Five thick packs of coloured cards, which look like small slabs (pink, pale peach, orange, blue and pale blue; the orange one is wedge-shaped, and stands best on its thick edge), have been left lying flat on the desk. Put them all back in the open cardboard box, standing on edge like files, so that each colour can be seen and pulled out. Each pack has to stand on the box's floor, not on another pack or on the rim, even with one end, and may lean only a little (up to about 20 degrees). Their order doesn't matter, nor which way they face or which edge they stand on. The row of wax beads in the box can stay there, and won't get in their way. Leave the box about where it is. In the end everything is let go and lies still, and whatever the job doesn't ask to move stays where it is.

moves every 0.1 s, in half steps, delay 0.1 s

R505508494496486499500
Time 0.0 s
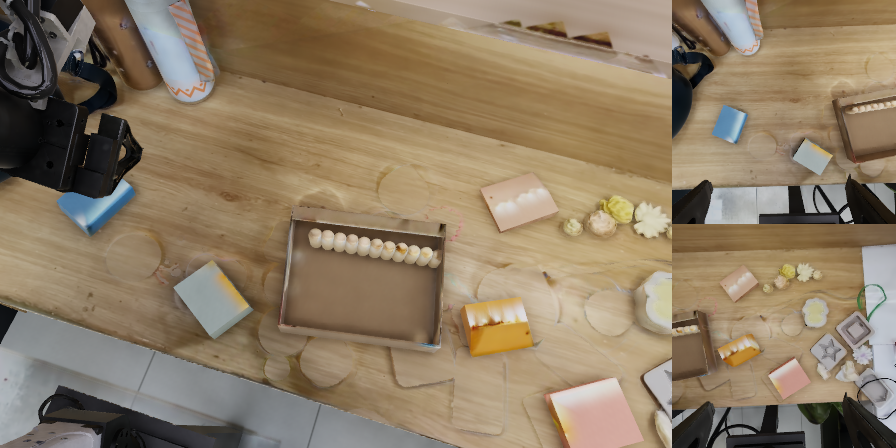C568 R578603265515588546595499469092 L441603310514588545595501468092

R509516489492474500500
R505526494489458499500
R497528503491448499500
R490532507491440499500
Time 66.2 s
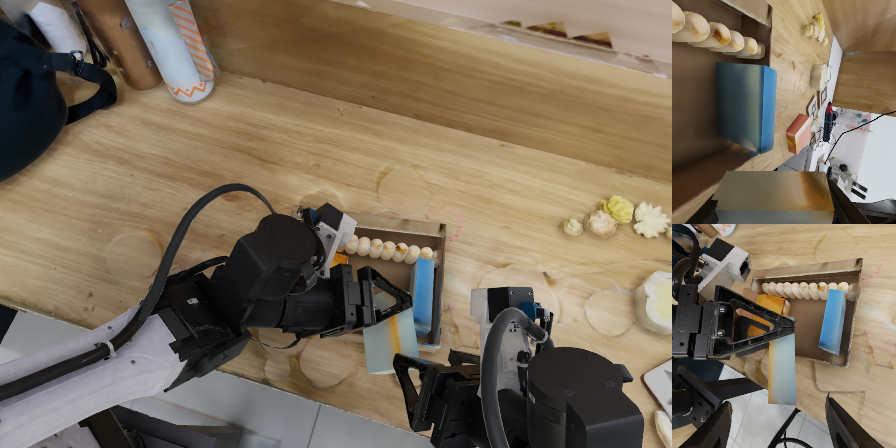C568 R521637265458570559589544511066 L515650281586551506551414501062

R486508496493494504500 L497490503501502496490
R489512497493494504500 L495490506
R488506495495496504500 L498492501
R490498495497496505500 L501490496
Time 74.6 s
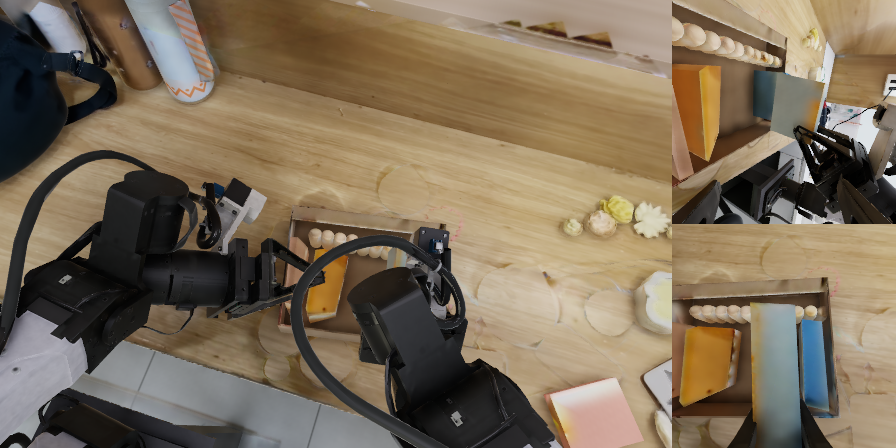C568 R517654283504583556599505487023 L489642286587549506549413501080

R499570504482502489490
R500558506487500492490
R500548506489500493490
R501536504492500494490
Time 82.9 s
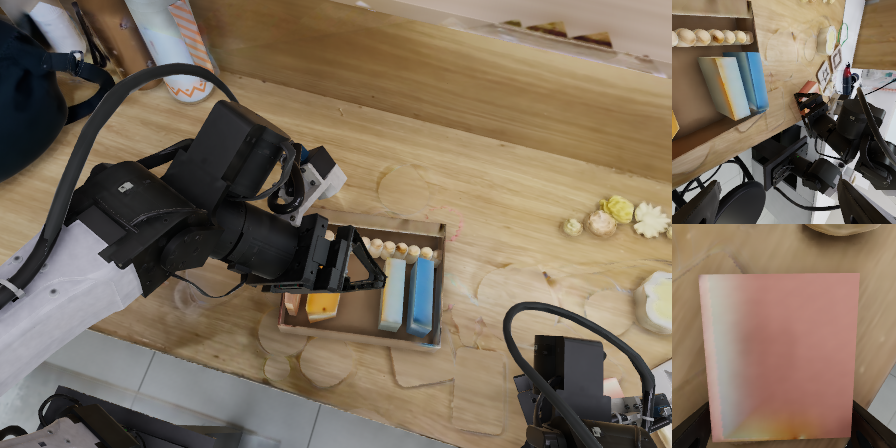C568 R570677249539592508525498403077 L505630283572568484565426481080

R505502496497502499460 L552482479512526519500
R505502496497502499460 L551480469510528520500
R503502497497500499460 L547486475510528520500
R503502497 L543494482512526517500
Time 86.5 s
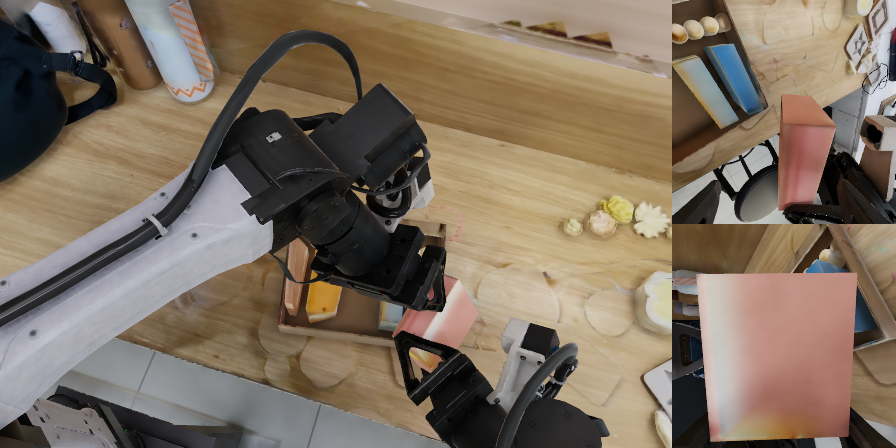C568 R519642267454552572548583471077 L517633280552582475573443464080

R479500494500486500490
R479502494500488500490
R479502494499488498490
R481496493504488499490
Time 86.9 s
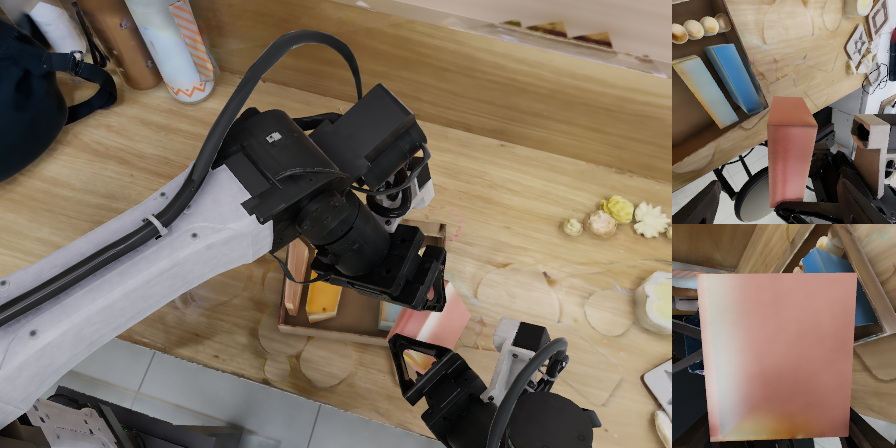C568 R517645266453555569549581469077 L517633280552582475573443464080

R486490496504490501490
R489486497506492500490
R489486497506492500490
R489486497506492500490
R489486497506492500490
R489486499506492500490
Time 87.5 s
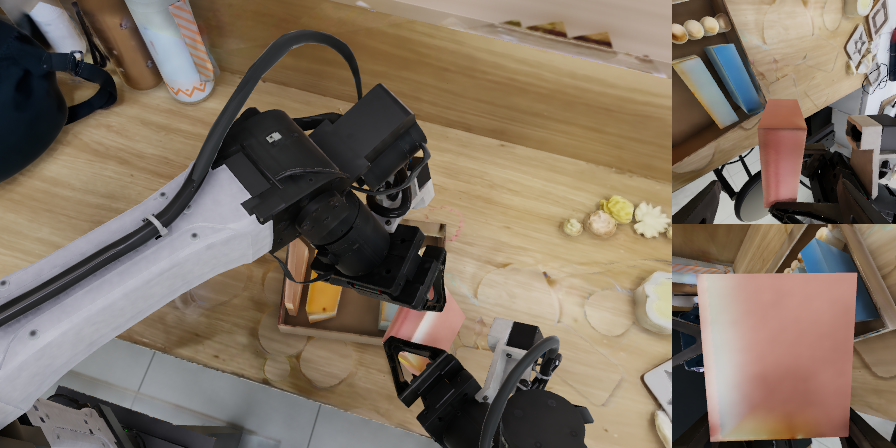C568 R516645266452555568550581469077 L517633280552582475573443464080

R491486499506494500490
R496488499
R498490501
R499494503
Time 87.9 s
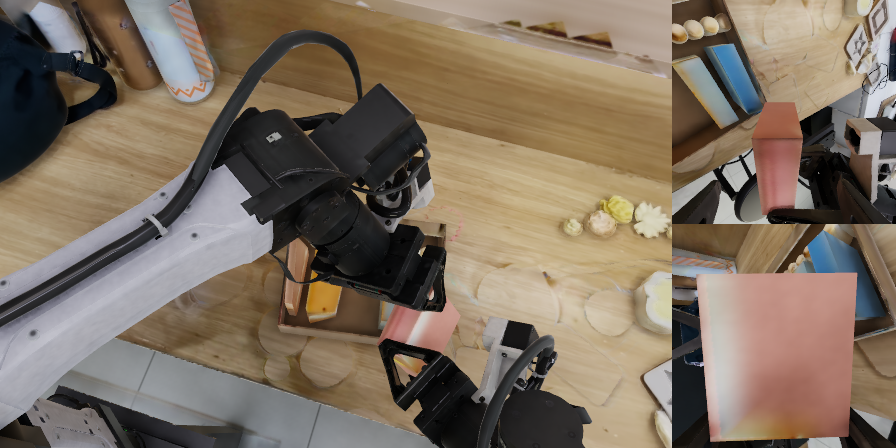C568 R515645265450555567551581472077 L517633280552582475573443464080

R501494502
R501494502
R501494502
R501496502
R501496502
R501496502
R501496502
R501496502
R501496502
R501496502
R501496502 L507512502496502499500
R501496502 L515524502492502500500
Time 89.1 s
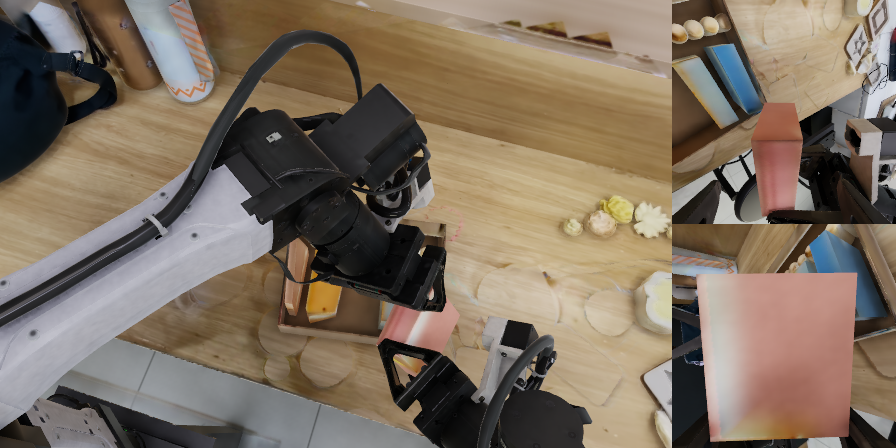C568 R515645266450554567551581472077 L517633281552582475573443464080

R501496502 L524534490489504504500
L528534476489506505500
L524524478490504503500
L523516478492502502500
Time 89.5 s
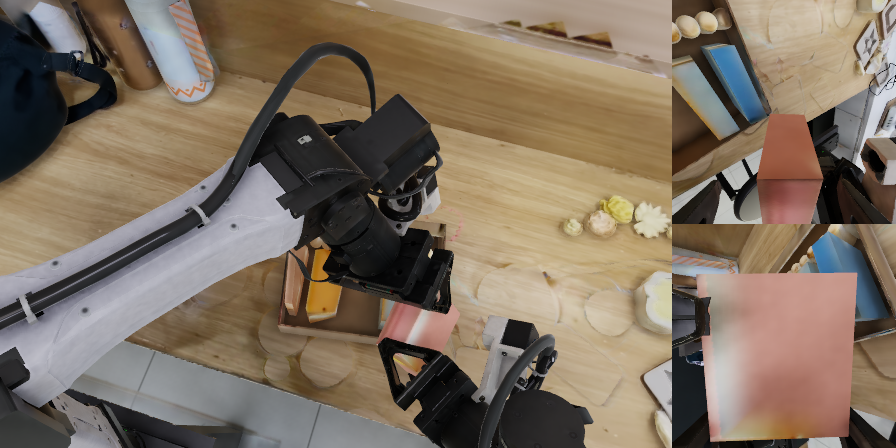C568 R515644266450554567551582473077 L520639280548583471575444465080

L510506491
L504502499496498499500
hold
L501498497
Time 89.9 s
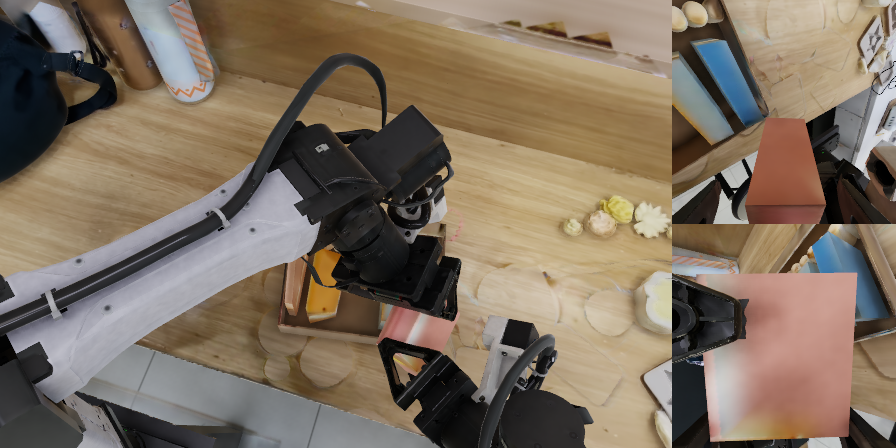C568 R515644266450554567551582473077 L521640280548583470575444466080

L503498495497500499460
L503498495497500499460
L501496497497500499460
L499498498498498501460
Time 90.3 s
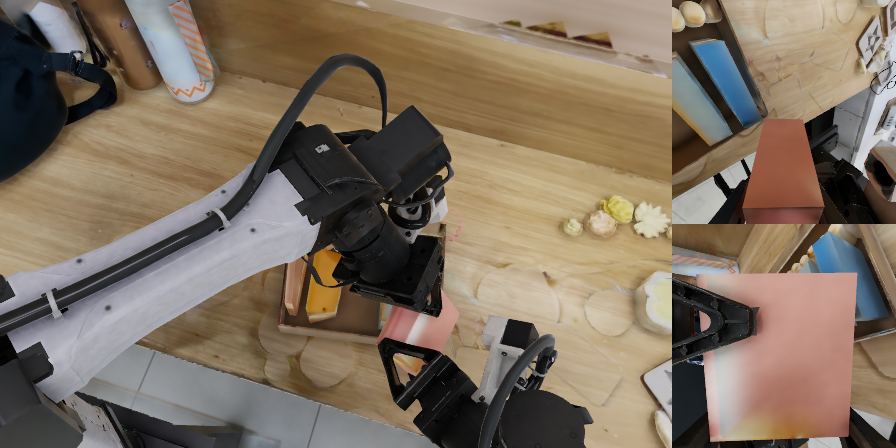C568 R515644266449554567551582473077 L522640279549581469574442466034

L498500501501498502466
L498500501501498502467
L497500503501498502467
R500500500500502500516
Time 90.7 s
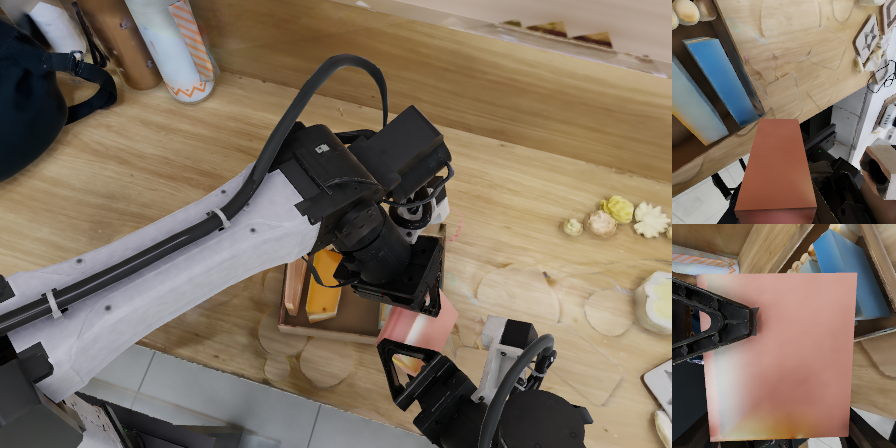C568 R515644266449554567551582473077 L522640279549581469575442466034

R500500500500502500516
R500500500498502501514
R502506499 L501496496
R502506499 L503496495
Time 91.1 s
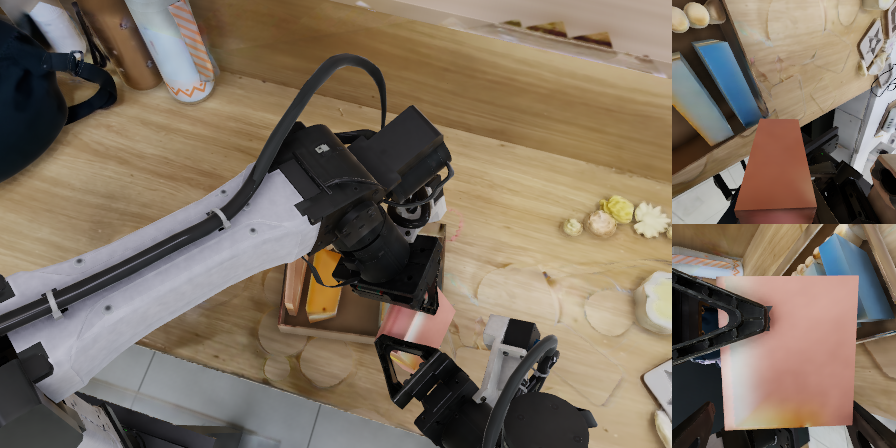C568 R515642266449552568550582474091 L521641280548583471576444467034

R501508497 L503496497
R512482492503502501500 L501496497
R524454484509504503500 L503496495
R528434483514506504500 L503496495
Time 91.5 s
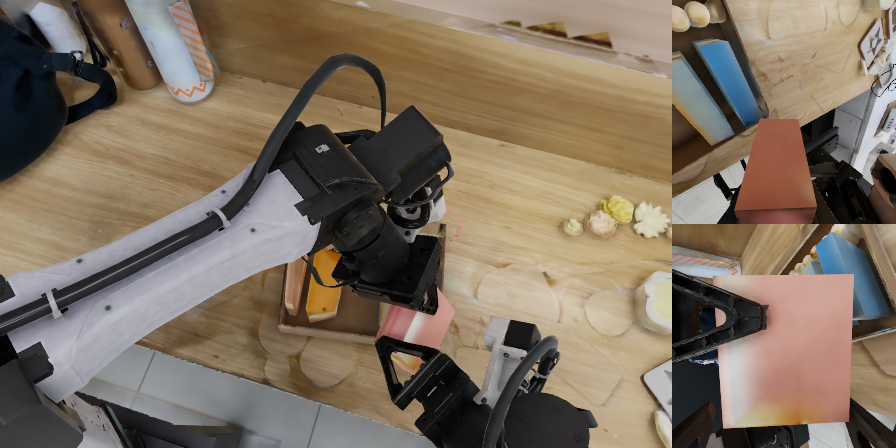C568 R517642264451554568550582472091 L521641280548583470576444467034

R533432473517502501500 L503496497
R534438462515498500500
R537462459508496498500 L499468503513496502490
R534474466505494496500 L499440504525490505490
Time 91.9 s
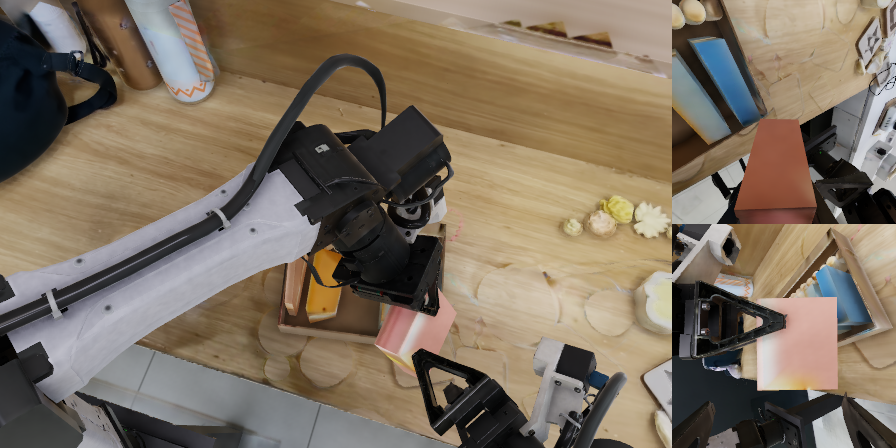C568 R525632259456549575548584473092 L521641279547583469577444468034

R523484474505490496500 L486438521532482515490
R514488477507486496500 L472442538535476518490
R507496483502484499500 L456470562531470524490
R503502489498486501500 L453494578527468527490
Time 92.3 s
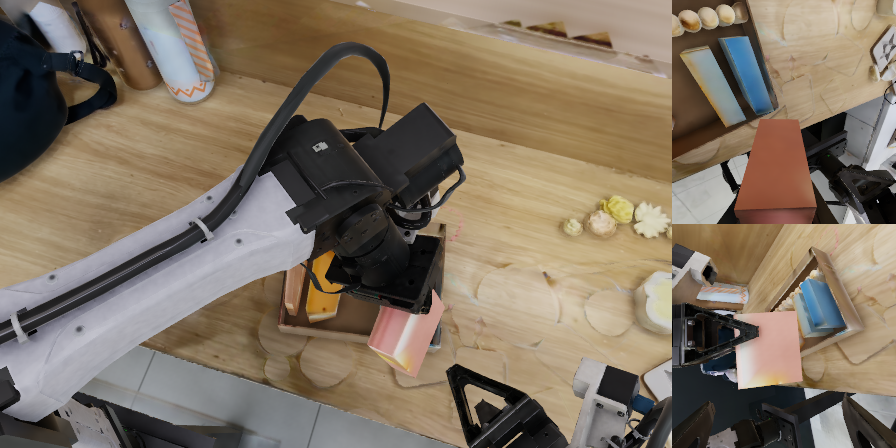C568 R531631256458551575548583471092 L517636280538591481585458468034

R498506494496486501500 L459500576524472524490
R486526494494482502500 L456502581527470527490
R475540493494478502500 L454506575529470531490
R477538493497482503500 L467500561524476524490
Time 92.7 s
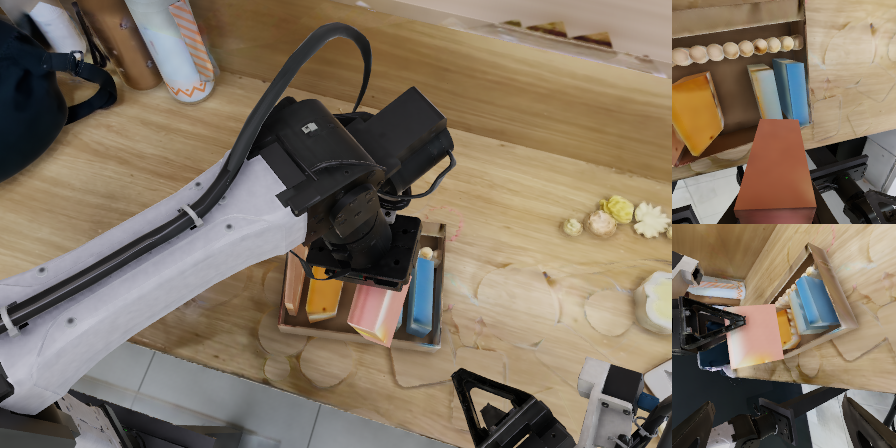C568 R531632256455552573550582472092 L510638288526596493593473475034

R481538491495486504500 L482510541523482520490
R485530492495490504500 L493520525520486517490
R487524492495490504500 L498528515517490516490
R489524493495492504500 L500534506515492514490
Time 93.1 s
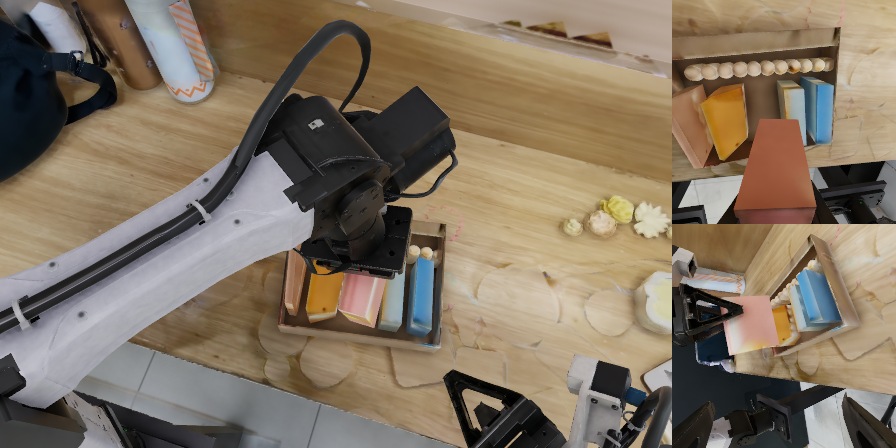C568 R530634256453552571550582473092 L508639292519598502596482479034

R489524493495492504500 L497530505510494513490
R492518494494494502500 L492518513509492510490
R495510497 L490510520509490508490
R497506499 L487508525508490506490
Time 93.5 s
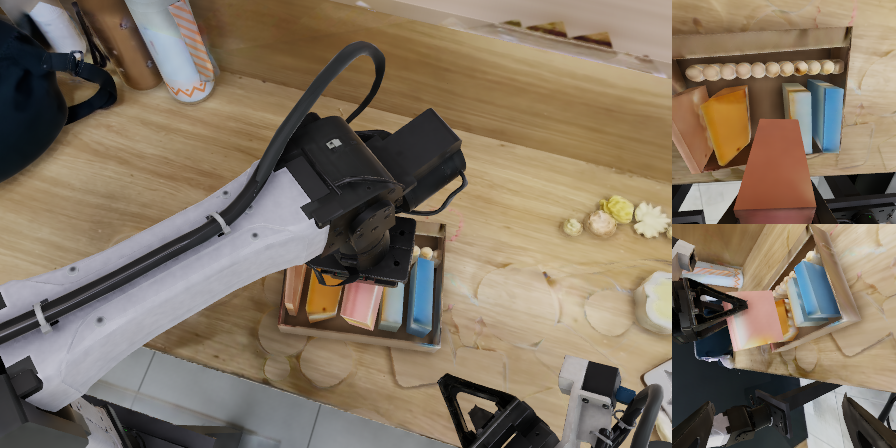C568 R529636255450553569550582473092 L507642291515599504597486480034

R497504499 L486508528506490506490
L486508528506490505490
L486506528506490505490
L487506525506492505490
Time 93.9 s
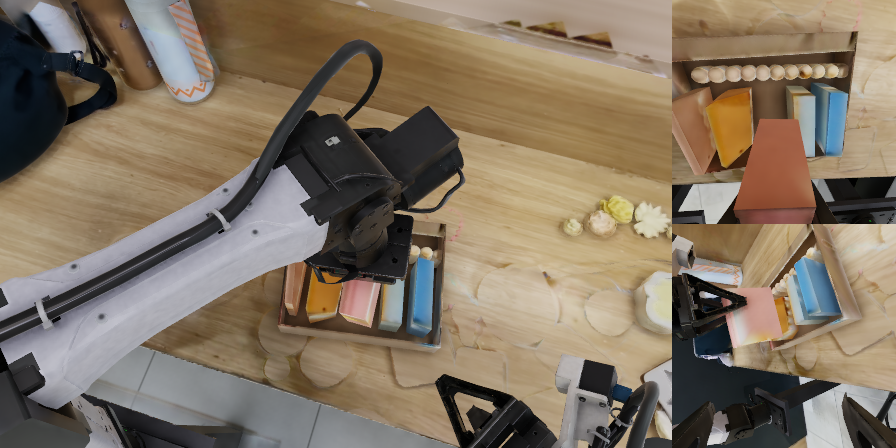C568 R529636255450553568550582473092 L507643293514599504598487482034

L491506519506494505490
L491506518506494505490
L493506517506494505490
L493504517506494505490
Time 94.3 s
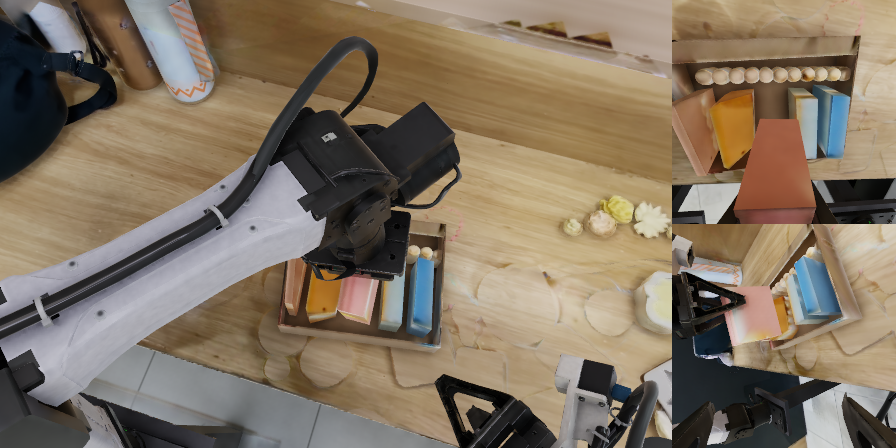C568 R528636255450553568550582473092 L506643293514599505598487483034

L494504514506494505490
L495502512505496503490
L498500507
L499500504
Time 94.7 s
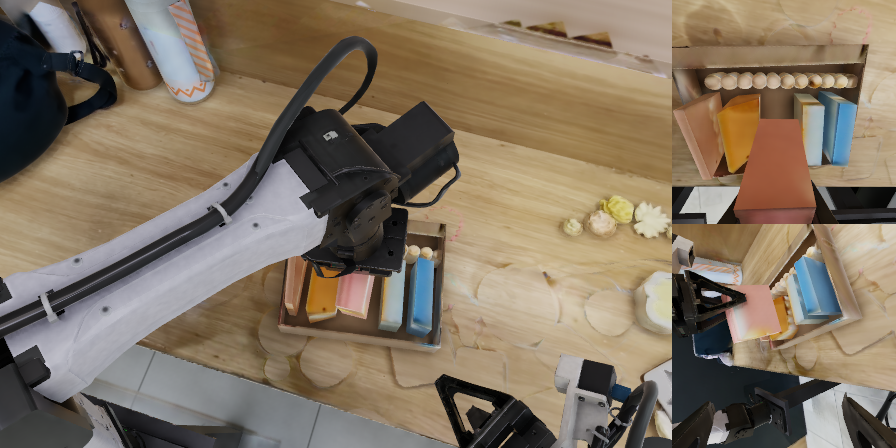C568 R528636255450553568550582473092 L505643295512599507598489485034

hold
hold
hold
L513502488499502498490
L524506478499504498490
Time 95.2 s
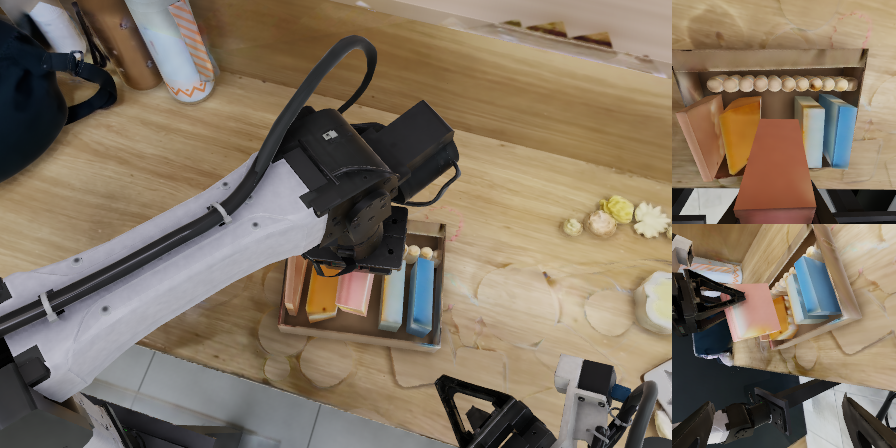C568 R528637255450553568550582473092 L506643295512599508598489485034

L523518480496504501490
L520530483495504504490
L508550500490500509490
L499566511488496514490
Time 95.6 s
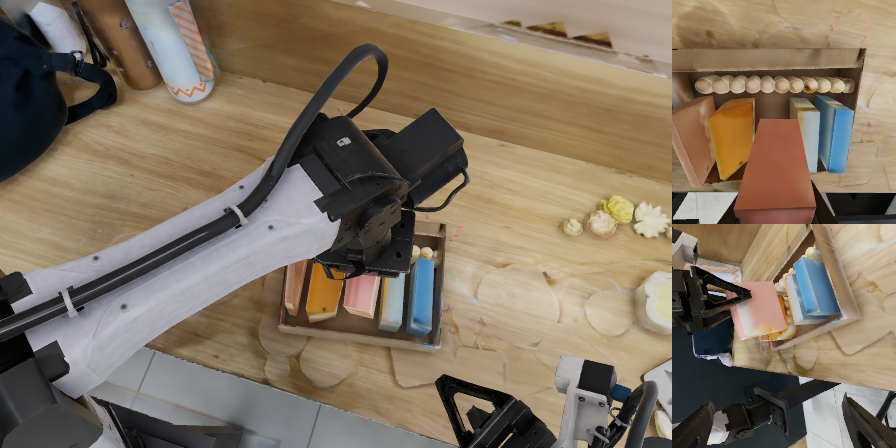C568 R529637255450553568551582473092 L508647295511599507598490486034

L499576509486496515490
L504578507488498514490
L504566501489500512490
L503558497491500511490
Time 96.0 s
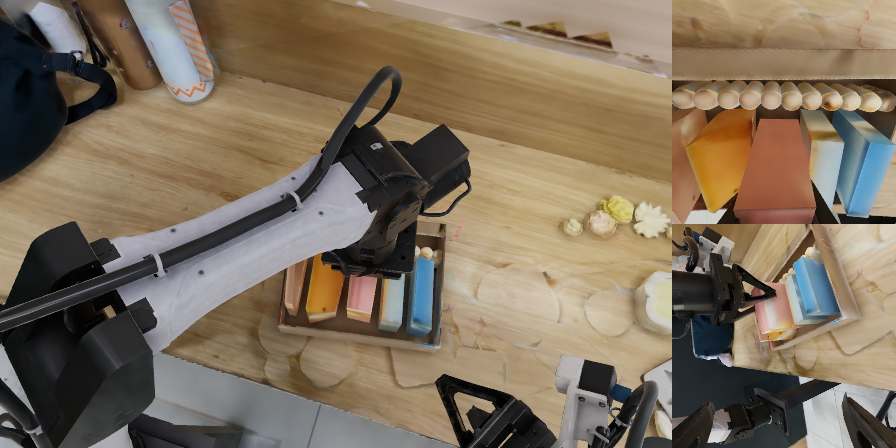C568 R529637255450553568550582473092 L508660297502600500599499487034

L503544497492500507490
L503534497493500504490
L503520495
L503514495
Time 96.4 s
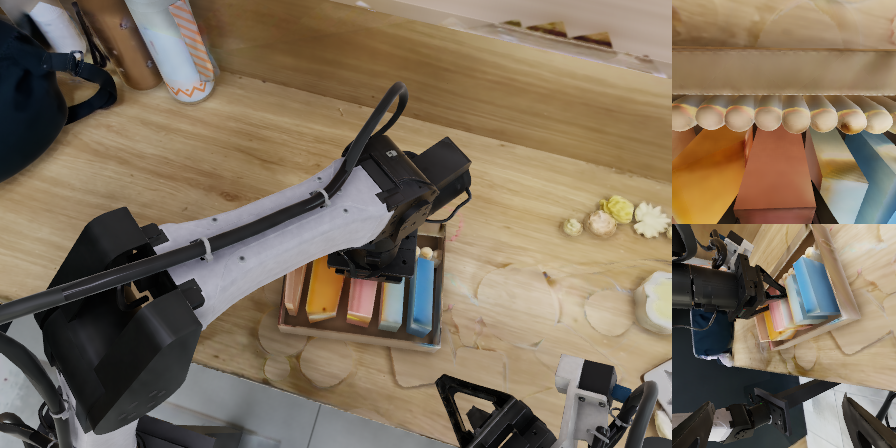C568 R529637255450553568550582473092 L508665297499600498599501488034

L503514495
L503514495
L503514495496500501514
L503514495496500501509
L503514495496500501507
L500502494
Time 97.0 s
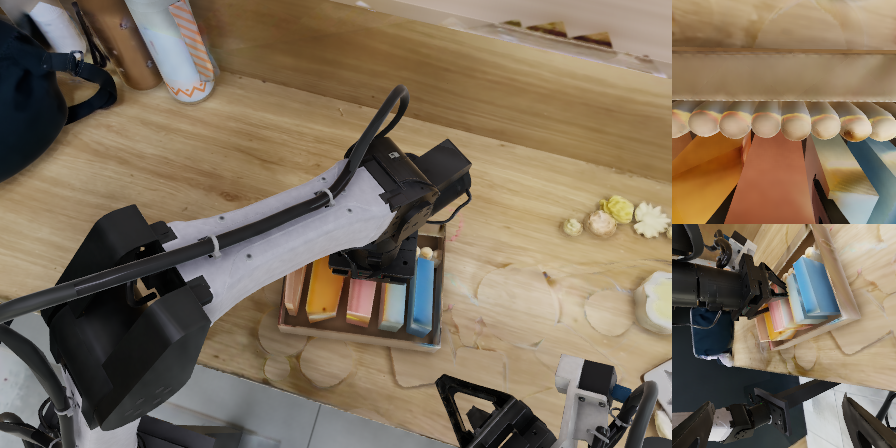C568 R529637255450554568550582473092 L508667297497600497599502488042

L501494496
L501494497
L501494497
L501494497
L499494498
L499472498505502494500
L499450498508502491500
L500436500509502489500
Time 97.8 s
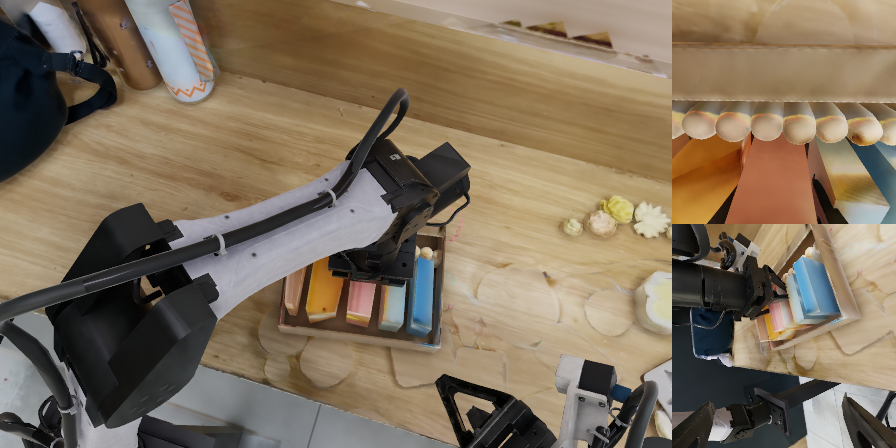C568 R529637255450554568550582473092 L508666297498600497599501488042

L500434500509502489500
L494428494509502489500
L486420490509502489500
L486396490512502486540
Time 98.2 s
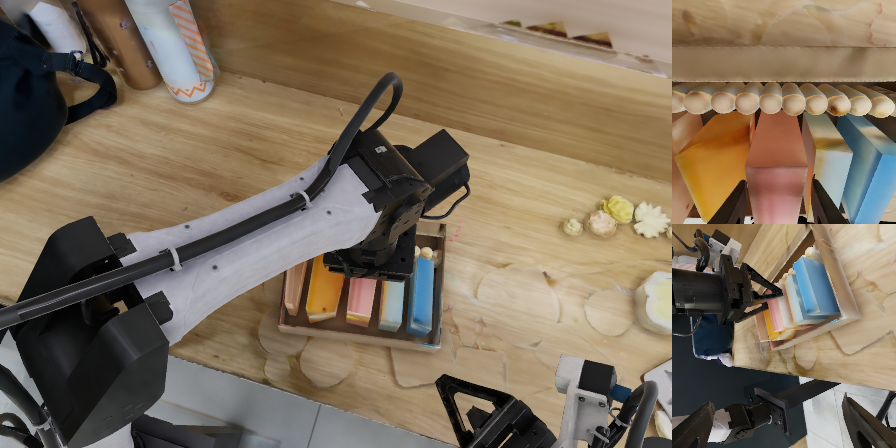C568 R529637255450554568550582473092 L507657296504600501599496488042

L489382491512502484540
L481410485508502491528
L478440484505502494510
L473464479502502499505
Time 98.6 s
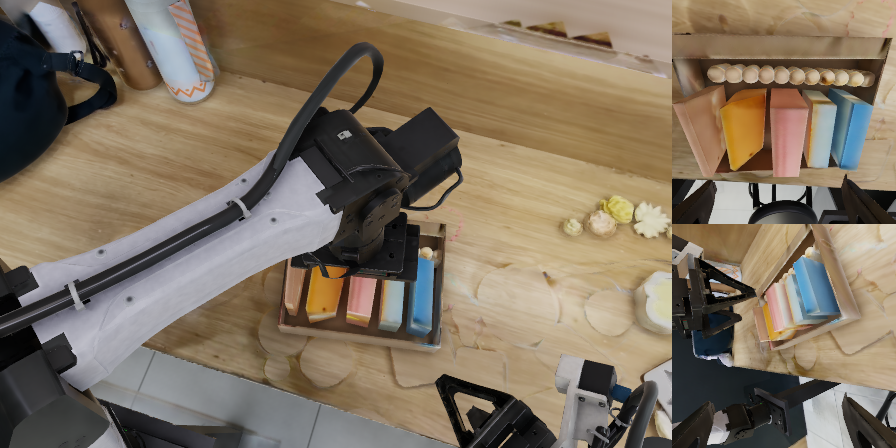C568 R529637255450554568550582473092 L503644293507600503599493488091

L476478482501502502500
L486494490
L497506499
L501510502499502503500
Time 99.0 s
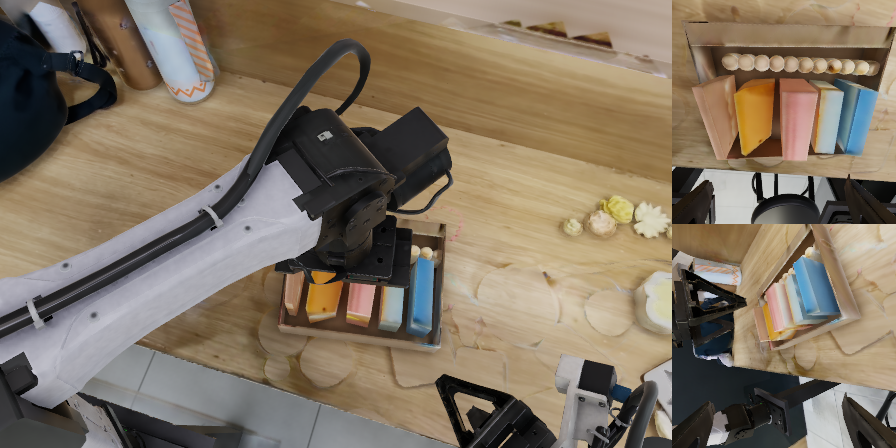C568 R529637255450554568550582473092 L501643291506600503599494488091

L506512505
L508514506
L511520507
L511524507497500505500
